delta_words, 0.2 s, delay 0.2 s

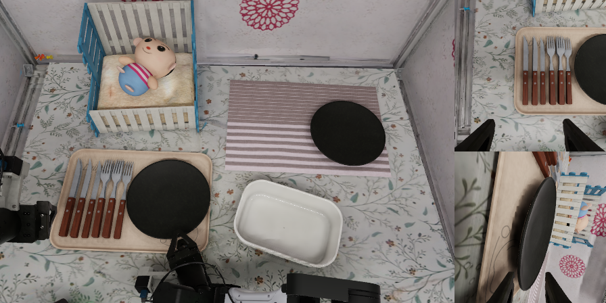R -89 812 182, -34 41 85, -18 -91 37, 34. L -360 666 204, 2 85 53, 100 0 -3, 73. Camera 858, 2 89 45, 100 -3 0

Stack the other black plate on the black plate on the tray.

R right 22 up 72 near 21 tipnear 1 cw 2 open 1 L right 0
